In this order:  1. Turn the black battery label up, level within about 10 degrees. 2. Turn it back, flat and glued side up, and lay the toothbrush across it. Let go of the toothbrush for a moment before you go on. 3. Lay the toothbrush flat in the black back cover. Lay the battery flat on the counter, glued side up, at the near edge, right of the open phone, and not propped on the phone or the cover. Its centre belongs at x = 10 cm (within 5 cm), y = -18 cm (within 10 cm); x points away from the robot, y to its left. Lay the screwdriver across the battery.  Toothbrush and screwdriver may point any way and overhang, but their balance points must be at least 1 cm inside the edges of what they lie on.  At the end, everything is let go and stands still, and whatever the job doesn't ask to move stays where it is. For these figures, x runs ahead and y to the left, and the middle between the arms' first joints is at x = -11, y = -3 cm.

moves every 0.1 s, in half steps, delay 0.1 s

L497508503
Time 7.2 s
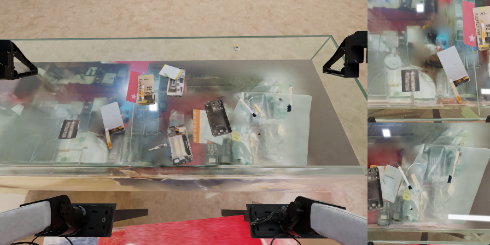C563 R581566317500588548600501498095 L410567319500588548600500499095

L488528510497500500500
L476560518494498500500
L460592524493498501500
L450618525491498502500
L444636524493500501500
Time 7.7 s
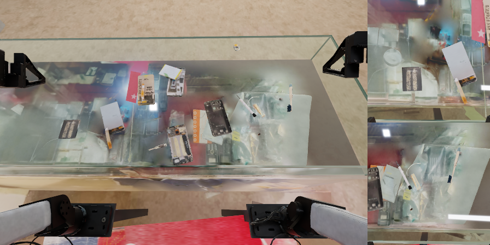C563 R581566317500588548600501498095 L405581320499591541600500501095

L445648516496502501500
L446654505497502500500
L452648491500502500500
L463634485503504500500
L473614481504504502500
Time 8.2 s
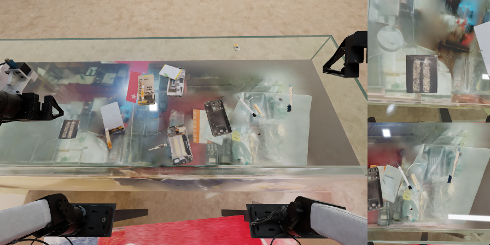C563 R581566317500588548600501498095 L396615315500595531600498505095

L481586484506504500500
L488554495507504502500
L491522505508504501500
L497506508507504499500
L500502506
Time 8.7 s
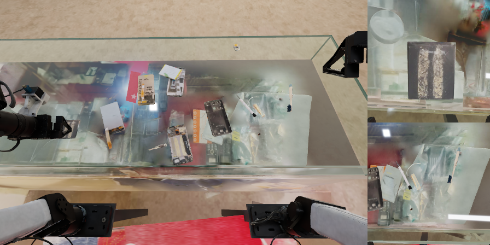C563 R581566317500588548600501498095 L393626313499595533600500504095

L503504500
L505504496
L506506495
L506506495
L506504495
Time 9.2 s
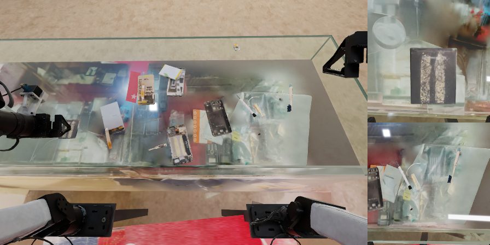C563 R581566317500588548600501498095 L393626313500594534600499503095

L503504495
L502502496
L502502496
hold
hold
hold
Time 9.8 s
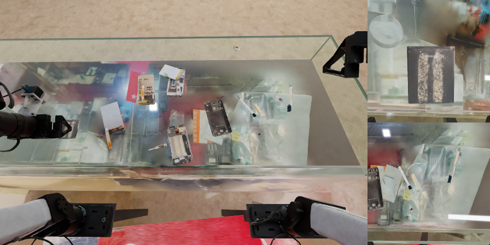C563 R581566317500588548600501498095 L393627313501594534600498503095

hold
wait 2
L501516513
L500534527
L499548538501502502495
L498550547504500505495
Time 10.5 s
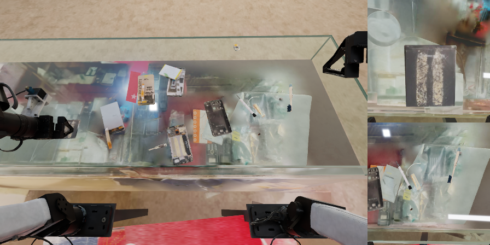C563 R581566317500588548600501498095 L394632313503595530600496503093

L494536542508500506494
L492526533508498506500
L487516525508496506500
L490512519508496506500
L492510515505498506500
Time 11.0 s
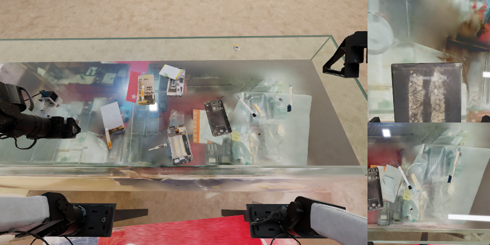C563 R581566317500588548600501498095 L394639317503595531600496502087

L492510512505498506500
L492512512504498505500
L494516511504498505500
L497516505
L498514501
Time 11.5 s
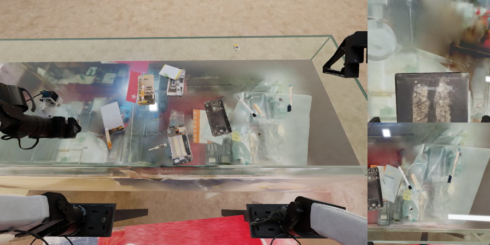C563 R581566317500588548600501498095 L393640319502594534600498502087

L502514496
L503514495
L505514493494498500495
L505514493494498500495
L505514493494498500494
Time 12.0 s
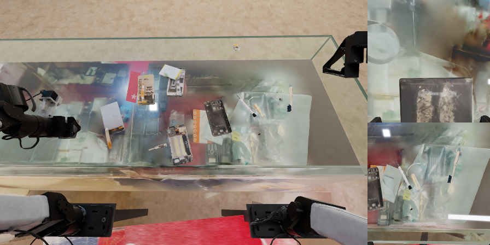C563 R581566317500588548600501498095 L392640320500593536600500502082

L508512491495500497494
L508512491495500497494
L509512489495500497494
L509512489495500497494
L508512488493500495494
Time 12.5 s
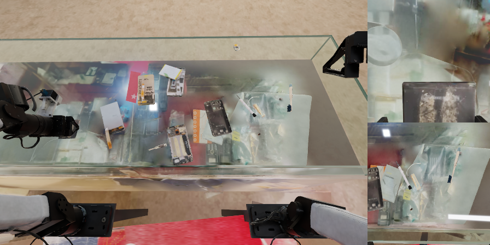C563 R581566317500588548600501498095 L392640321499593537600500503072

L509512486493500495494
L509512486492500497494
L509512486492500497494
L508512485492500497494
L508512485492500497494
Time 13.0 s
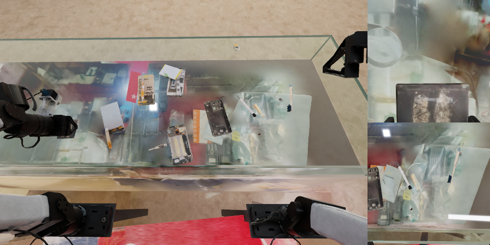C563 R581566317500588548600501498095 L392640321499593537600500503062

L510512484492500497494
L510512484492500497495
L510512484492500497495
L510496484492500497507
L508480482492500497500
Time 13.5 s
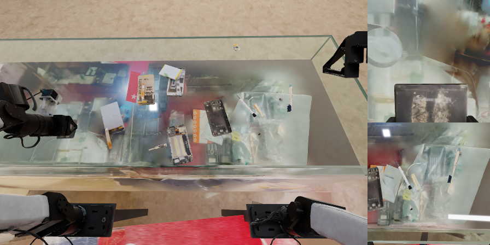C563 R581566317500588548600501498095 L392640321499593537600500503060

L510458478492500497500
L512436477492500497500
L509412479
L500392494505500503500
L492404512514500507500
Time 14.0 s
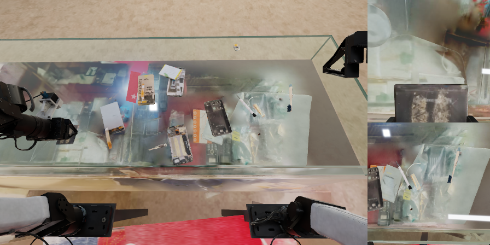C563 R581566317500588548600501498095 L395637314504596527600495503060

L489428518514500507500
L489452518512500505500
L487458522514500507500
L484456527515500508500
L482454531518500508500
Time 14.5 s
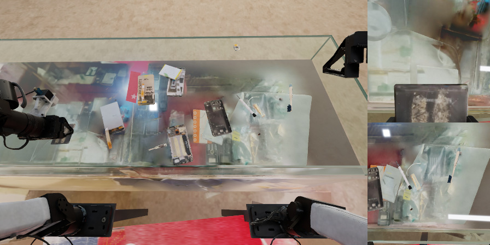C563 R581566317500588548600501498095 L396632313504597526600495503060

L485458529518500508500
L489468520514502507500
L495484512508502503500
L497496508
L497500505
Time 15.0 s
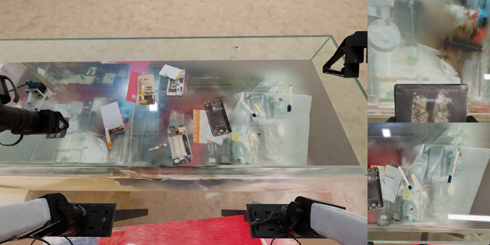C563 R581566317500588548600501498095 L395626316501595532600498503060

L498500504
hold
hold
hold
hold
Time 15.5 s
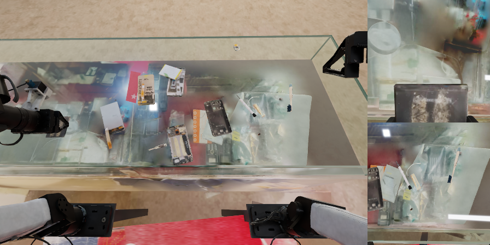C563 R581566317500588548600501498095 L394626317501594534600498502060

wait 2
L497498505501500502500
L493488525508506506500
L486468554519514513500
L481446591531524521500
L479420622542532530500
L481390649553542539500
L486358671563548548500
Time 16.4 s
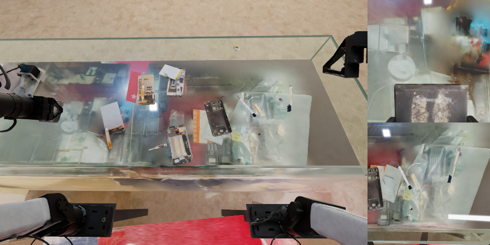C563 R581566317500588548600501498095 L390617330495588548599509492060

L493326684574552558500
L504292687582554567500
L520258681588554574500
L519318626567540556500
L533296612574536561500
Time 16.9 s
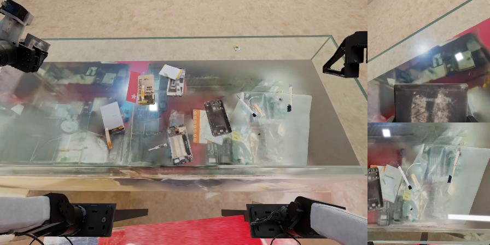C563 R581566317500588548600501498095 L389583363491554584583551476060

L548270598582536570500
L570214596598536582500
L562268565579526564500
L571252533587520567500
L581244504594514572500
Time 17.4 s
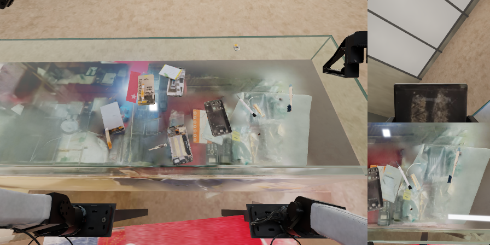C563 R581566317500588548600501498095 L398541381500506600551586495060

L596214480609510580500
L579284472585506559500
L584288438591500556500
L583298412595494555500
L592288386608488554500
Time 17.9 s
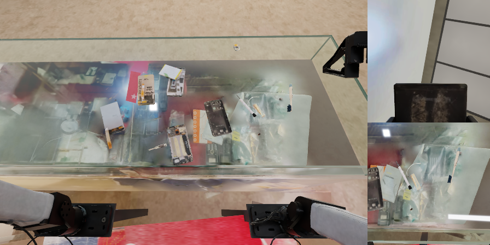C563 R581566317500588548600501498095 L413497378516455588515589543060

L595300356613484551500
L587328337610480542500
L571364338603476533500
L556402351592476524500
L544436374578476514500
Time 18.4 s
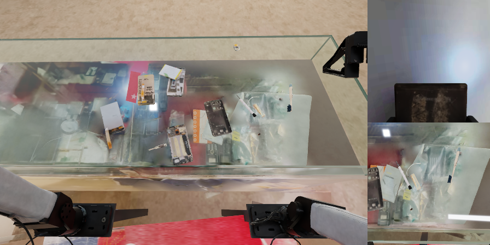C563 R581566317500588548600501498095 L431457347533413536485533593060

L534462402562480507500
L523480432544484502500
L512494465526490499500
L505502496510494496500
L501508520
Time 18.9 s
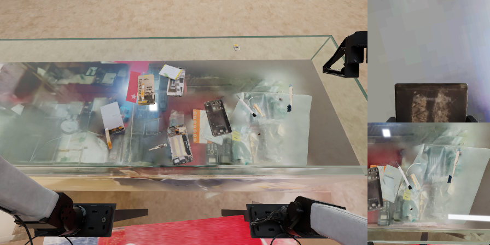C563 R581566317500588548600501498095 L436450329537407508476499597060

L499510533492500494500
L499510538489502494500
L499508538486502493500
L499508538486502493500
L496508535489502494500
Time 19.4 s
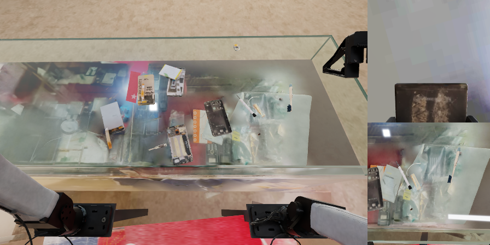C563 R581566317500588548600501498095 L437450328537407506475496597060

L493508532489502494500
L492506528490500495500
L493502517493500495500
L495500504
hold
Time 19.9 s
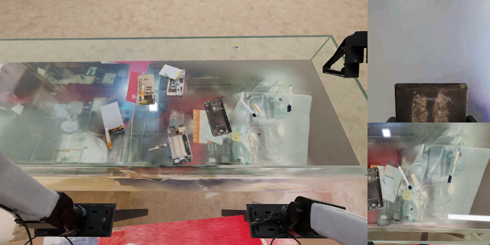C563 R581566317500588548600501498095 L436451333535407511475502597060

L500498494
L502496490
L501496489
L501496489
L501496489
L501496489
L501496489
L501496489
L502496493500502500500
L505498503496506498500
L511502519489514496500
L518508540479524494500
L527516564467532492500
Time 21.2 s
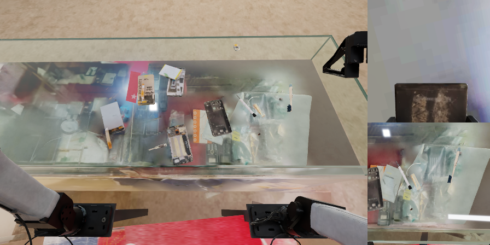C563 R581566317500588548600501498095 L437452334534407512478505597060

L535526589457540490500
L547540615444548488500
L560554636434556485500
L573570651425560483500
L588584654419564480500
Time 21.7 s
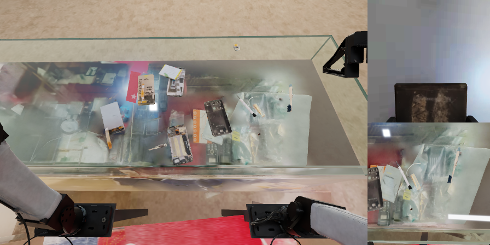C563 R581566317500588548600501498095 L447456347534410527505531595060

L601598650415568478500
L617612644410570475500
L632628637404570472500
L648646625399568469500
L660664608396566469500
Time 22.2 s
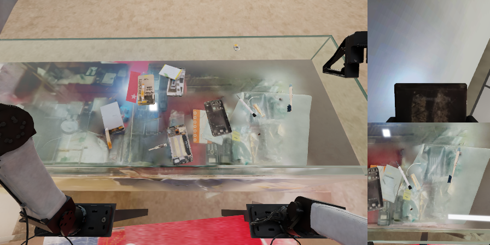C563 R581566317500588548600501498095 L471476372542430557545571554060

L670680589390562468500
L675694568387556468500
L679704541386548469500
L679714514383540472500
L674722487383532475500
